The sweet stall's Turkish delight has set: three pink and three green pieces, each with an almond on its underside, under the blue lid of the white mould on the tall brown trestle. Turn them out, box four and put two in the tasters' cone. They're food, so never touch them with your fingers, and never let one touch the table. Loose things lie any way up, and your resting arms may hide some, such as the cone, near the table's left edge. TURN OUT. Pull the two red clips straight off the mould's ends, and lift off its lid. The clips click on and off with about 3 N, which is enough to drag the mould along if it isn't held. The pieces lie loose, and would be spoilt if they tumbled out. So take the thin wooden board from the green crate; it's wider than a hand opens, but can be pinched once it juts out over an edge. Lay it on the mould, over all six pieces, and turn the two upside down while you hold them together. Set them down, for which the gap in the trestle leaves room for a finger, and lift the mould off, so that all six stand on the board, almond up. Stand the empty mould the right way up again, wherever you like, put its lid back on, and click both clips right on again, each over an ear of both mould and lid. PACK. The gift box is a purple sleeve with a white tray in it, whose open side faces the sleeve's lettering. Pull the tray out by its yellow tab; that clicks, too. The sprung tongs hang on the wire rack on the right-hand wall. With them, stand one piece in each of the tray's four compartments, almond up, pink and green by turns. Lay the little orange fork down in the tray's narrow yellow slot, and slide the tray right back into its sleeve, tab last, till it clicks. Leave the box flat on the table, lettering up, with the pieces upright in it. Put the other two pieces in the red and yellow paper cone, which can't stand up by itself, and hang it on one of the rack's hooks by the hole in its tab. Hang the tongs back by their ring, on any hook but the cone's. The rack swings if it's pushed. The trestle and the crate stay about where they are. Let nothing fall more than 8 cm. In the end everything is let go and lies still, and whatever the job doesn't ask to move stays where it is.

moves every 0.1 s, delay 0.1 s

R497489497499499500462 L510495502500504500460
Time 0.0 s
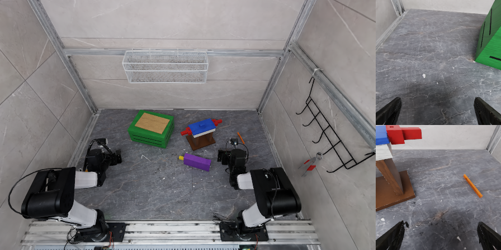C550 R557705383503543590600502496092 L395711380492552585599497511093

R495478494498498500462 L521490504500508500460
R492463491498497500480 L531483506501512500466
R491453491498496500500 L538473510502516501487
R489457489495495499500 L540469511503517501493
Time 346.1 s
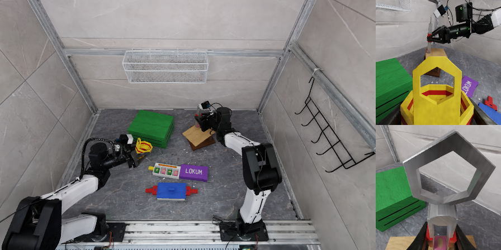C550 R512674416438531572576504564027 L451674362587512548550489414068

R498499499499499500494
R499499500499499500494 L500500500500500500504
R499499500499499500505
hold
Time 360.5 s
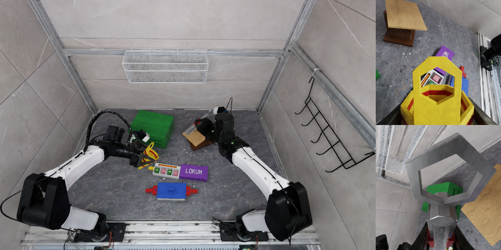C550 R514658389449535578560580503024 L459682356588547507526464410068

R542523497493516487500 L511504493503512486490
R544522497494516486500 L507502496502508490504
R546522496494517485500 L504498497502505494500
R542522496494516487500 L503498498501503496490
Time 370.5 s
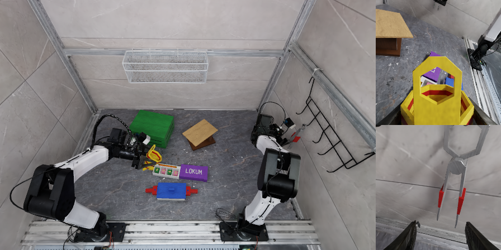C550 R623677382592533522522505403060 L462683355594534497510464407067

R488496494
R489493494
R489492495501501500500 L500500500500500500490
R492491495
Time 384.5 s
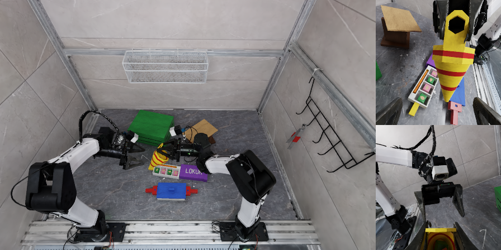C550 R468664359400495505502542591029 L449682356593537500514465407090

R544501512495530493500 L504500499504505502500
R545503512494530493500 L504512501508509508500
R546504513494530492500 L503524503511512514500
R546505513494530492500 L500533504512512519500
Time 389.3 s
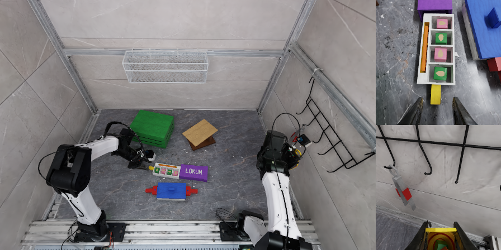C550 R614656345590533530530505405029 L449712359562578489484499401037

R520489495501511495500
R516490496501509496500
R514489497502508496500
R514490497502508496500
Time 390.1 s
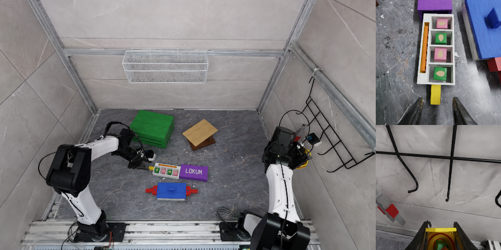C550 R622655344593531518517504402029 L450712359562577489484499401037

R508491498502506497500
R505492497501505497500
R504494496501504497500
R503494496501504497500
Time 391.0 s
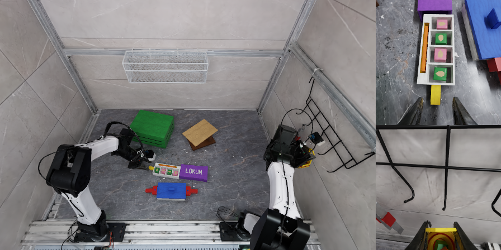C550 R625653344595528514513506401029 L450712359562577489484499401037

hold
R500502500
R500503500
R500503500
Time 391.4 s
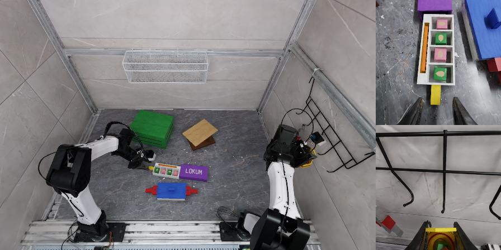C550 R625652343595527513512506401029 L450712359562577489484499401037

R499503500
R499503500
R499503500
R499503500
R500506500
R501509500499500501500
R502510501
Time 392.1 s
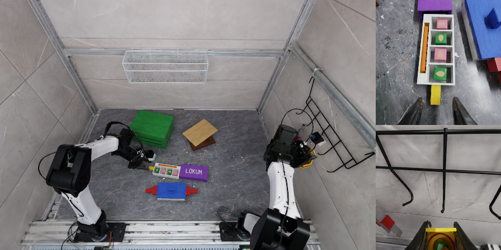C550 R625653343595527513512505401029 L450712359562577489484499401037

R502506501
R501504501
R500502501
hold
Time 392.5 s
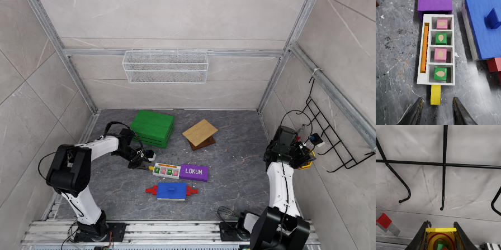C550 R625655343595528512511504401029 L450712359562577489484499401037

hold
hold
R505500501501502500500
R510500501501503500500
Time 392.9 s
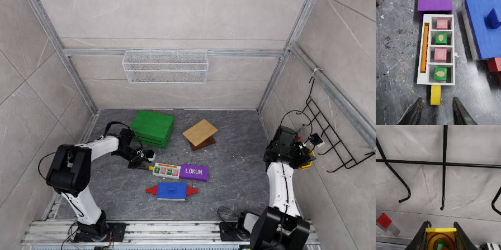C550 R625655343595528512511505401029 L450712359562577489484499401037

R514499501501505500500
R515496501501505500500
R515492503503504499500
R515488503504504498500
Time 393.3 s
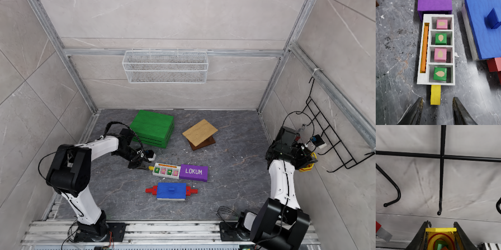C550 R629658342595530506506501400029 L450712359562577489484499401037

R515487504504504498500
R515487504504504498500
R511487504504503498500
R506488503504502498500
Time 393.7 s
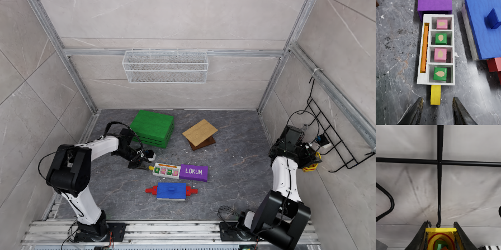C550 R634658342596529502501502400029 L450712359562577489484499401037

R503488503503500498500
R502491503503500498500
R502495503503500499500
R502498503503500499500
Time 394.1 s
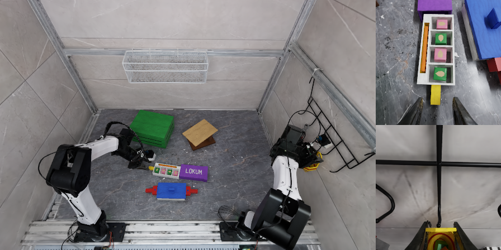C550 R635658343596529502501503400029 L450712359562577489484499401037

R501502503
R501505503
R501507502
R501506502
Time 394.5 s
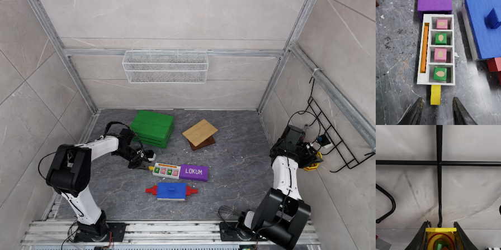C550 R635658343596528502501504400029 L450712359562577489484499401037

R501503502
R501501502
hold
hold
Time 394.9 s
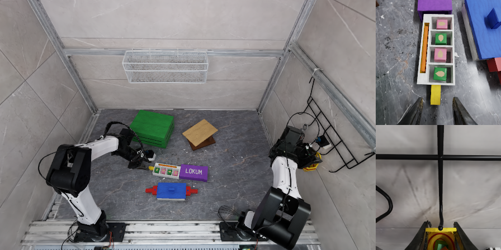C550 R635660343596528502501504400029 L450712359562577489484499401037

hold
hold
hold
hold
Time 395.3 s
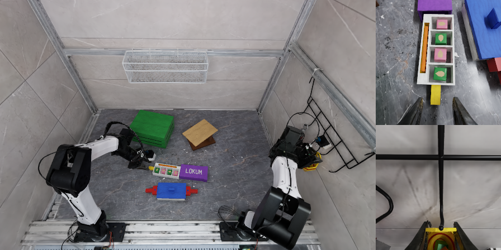C550 R635660343596528502501505400029 L450712359562577489484499401037

hold
hold
hold
hold
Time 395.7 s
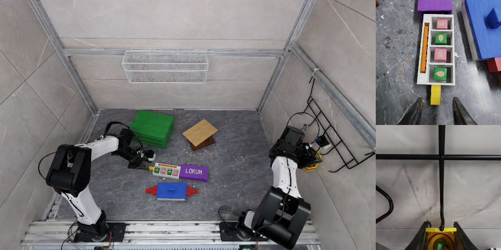C550 R635660343596528502501505400029 L450712359562577489484499401037

hold
hold
hold
hold
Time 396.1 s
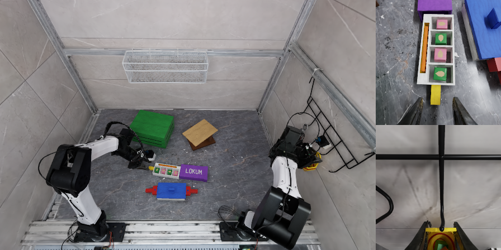C550 R635660343596528502501505400029 L450712359562577489484499401037

hold
hold
hold
hold
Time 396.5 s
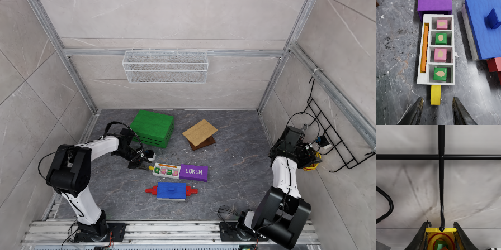C550 R635660343596528502501505400029 L450712359562577489484499401037

hold
hold
hold
hold
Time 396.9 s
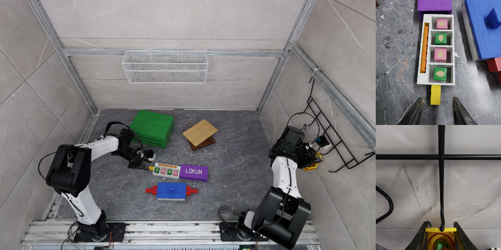C550 R635660343596528502501505400029 L450712359562577489484499401037

hold
hold
hold
hold
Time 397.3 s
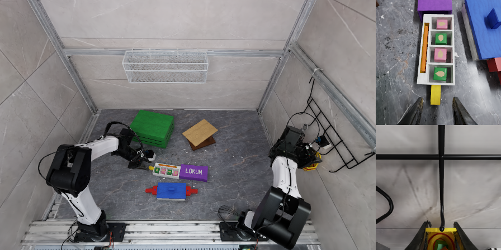C550 R635660343596528502501505400029 L450712359562577489484499401037

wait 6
R494500500
R487500501
R484498500
R482495498
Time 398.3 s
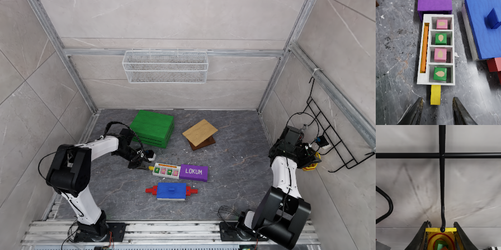C550 R634660344596528503501505400029 L450712359562577489484499401037

R484488495
R486481493500503498500
R487476493501503498500
R488471494502503498500
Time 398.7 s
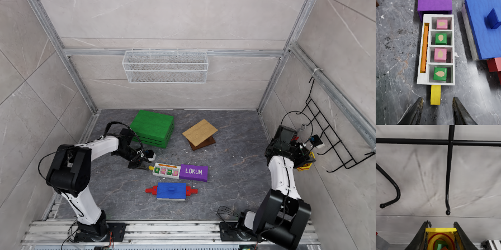C550 R629661345595530503502503400029 L450712359562577489484499401037

R491474494502503497500
R495480493502502497500
R497486493501502498500
R498488494501502498500
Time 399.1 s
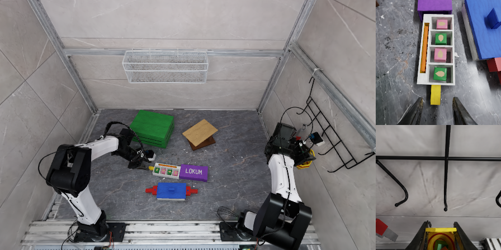C550 R627657344596529503502504400029 L450712359562577489484499401037

R498489495
R498488495501502498500
R498488496501502498500
R499489498
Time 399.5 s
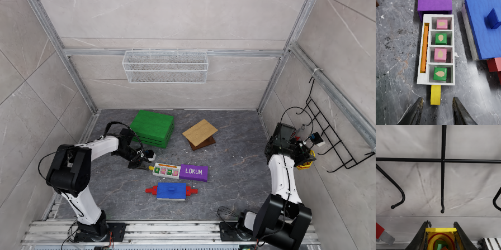C550 R627656343596529502501504400029 L450712359562577489484499401037

R499493500
hold
hold
hold
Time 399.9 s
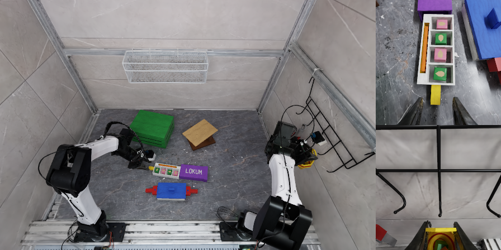C550 R627654343596528501500505400029 L450712359562577489484499401037

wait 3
R506500503501499500500
R512498504501498500500
R514499504
R515500505
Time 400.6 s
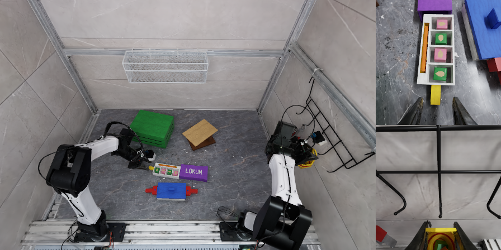C550 R628653343596527501500506400029 L450712359562577489484499401037

R512502505
R510504504499498501500
R511505506500498500500
R512505508501497500500
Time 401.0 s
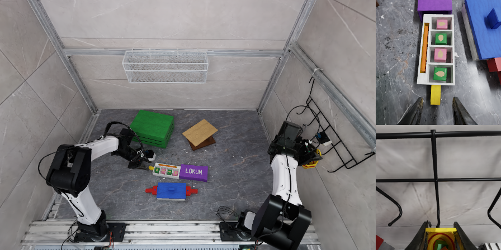C550 R631653342596527501499506400029 L450712359562577489484499401037

R513504509502496499500
R510504509501496500500
R507507506
R506510502499499501500
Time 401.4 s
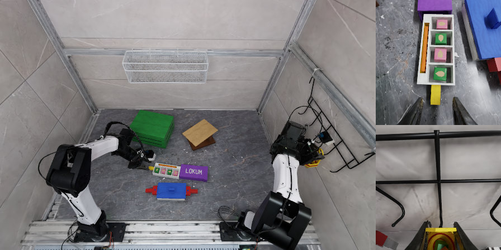C550 R633652343596527502500507400029 L450712359562577489484499401037

R506513501498499501500
R506513500
R505512501
R504511502
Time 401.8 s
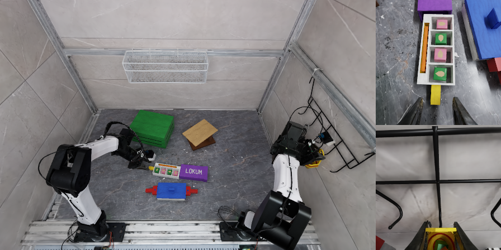C550 R634653343596527501499507400029 L450712359562577489484499401037

R503511502
R503511502
R503511502
R503509502
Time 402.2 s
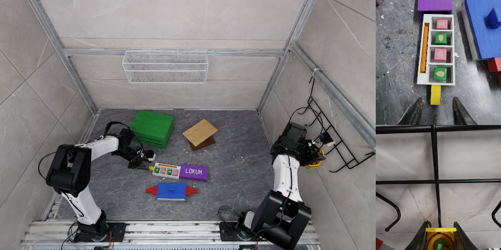C550 R634654343596527501499506400029 L450712359562577489484499401037

R501506503
R500503502
hold
hold
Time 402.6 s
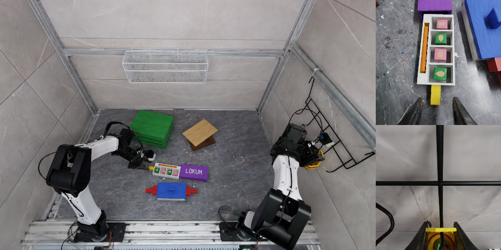C550 R635656343596527502501505400029 L450712359562577489484499401037

hold
hold
hold
hold
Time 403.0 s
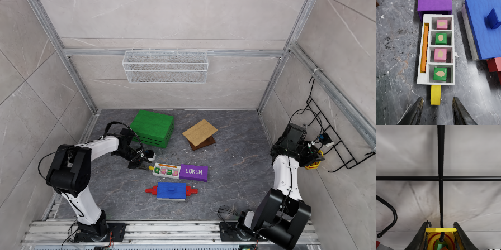C550 R635656343596528502501505400029 L450712359562577489484499401037

hold
hold
hold
hold
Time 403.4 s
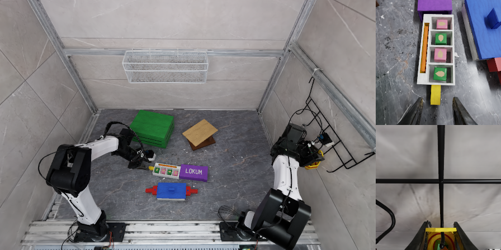C550 R635656343596528502501505400029 L450712359562577489484499401037

hold
hold
hold
hold
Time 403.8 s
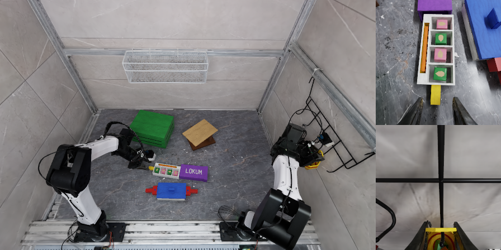C550 R635656343596528502501505400029 L450712359562577489484499401037

hold
hold
hold
hold
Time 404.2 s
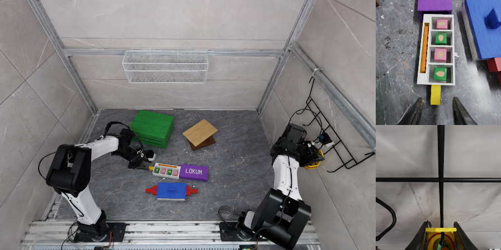C550 R635656343596528502501505400029 L450712359562577489484499401037

hold
R500503500
R500506500
R500505500500501500522
R501502500501501500522
R501498501502501499514
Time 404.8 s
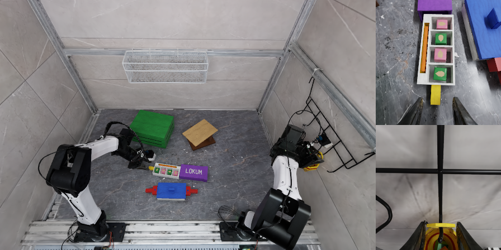C550 R635658343596528502501504400043 L450712359562577489484499401037

R501498501
R501498501
R502498501
R502498501
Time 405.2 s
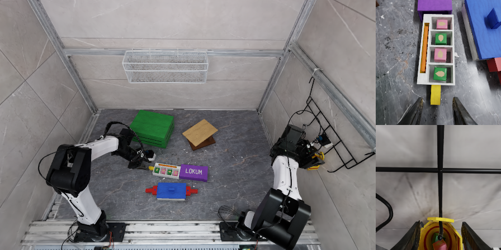C550 R635658343596528502501504400050 L450712359562577489484499401037

R501499501
R501498500
R500498500
R488497500500500501500
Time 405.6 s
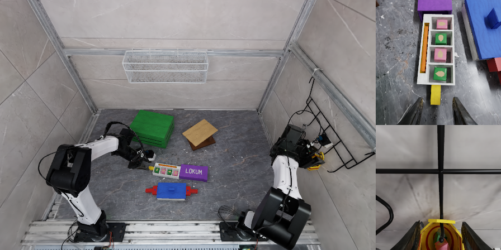C550 R635658343596528502500505400050 L450712359562577489484499401037

R476497501500499503500
R467496500499499504500
R463491497500500504500
R463489493500501504500
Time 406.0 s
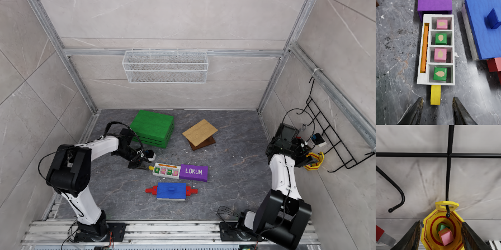C550 R629658345595530504502505400050 L450712359562577489484499401037

R464492490499501504500
R465499489496496504540
R467503488494492503540
R468507489492487502523
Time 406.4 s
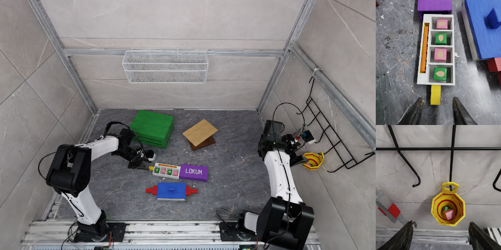C550 R617656347594533508506507400080 L450712359562577489484499401037

R469513491490482501500
R470519494488478501500
R470520499487475501500
R470518505488473501500
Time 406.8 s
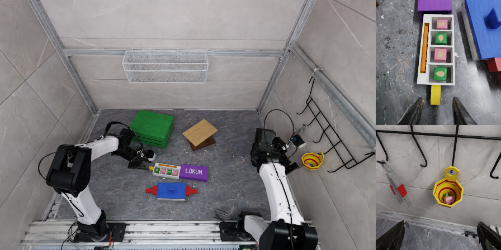C550 R608659344591534522523502403091 L450712359562577489484499401037

R469518508489472500500
R468518509489472500500
R467519509489471500500
R467518509489471500500
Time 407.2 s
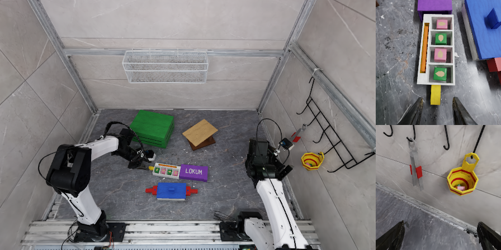C550 R599664345583537541546495411091 L450712359562577489484499401037

R466519509488470500500
R465520509488470500500
R465522509488470500500
R464523509488470500500
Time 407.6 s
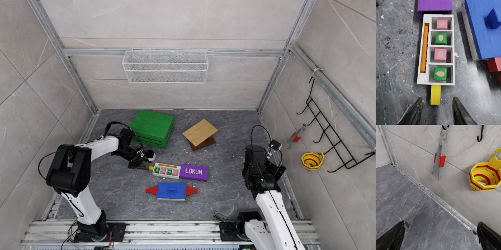C550 R590668347570541558567489427091 L450712359562577489484499401037

R463523508488469500500
R462522508489469500500
R462522506489469500500
R461523506489468499500
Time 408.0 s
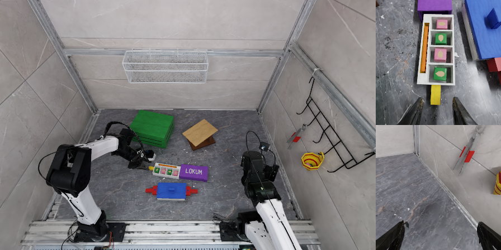C550 R581673349553546571584485447091 L450712359562577489484499401037

R460522505489468499500
R459522504490468500500
R458521504490467500500
R459521503490468500500
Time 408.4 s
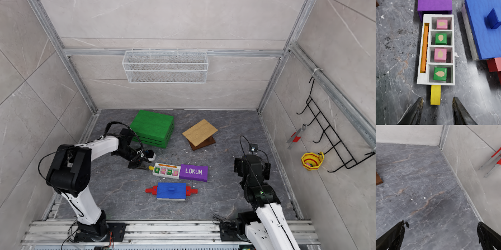C550 R572679351534552578594481472091 L450712359562577489484499401037

R459520503491468500500
R459519502492467500500
R458520502492467500500
R457518502493467501500
